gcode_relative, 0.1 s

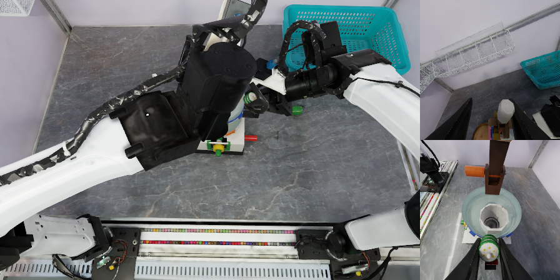R 321 -80 183, 7 83 -56, 100 -4 7, 28. L 330 6 358, 98 -4 -20, -11 -93 -34, 60. Camera 5 -2 693, 38 3 -92, 1 -100 -3

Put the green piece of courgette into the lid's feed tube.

T1 G91 G1 X0.0 Y0.0 Z0.0 A0.0 B0.0 C0.0 S22.5
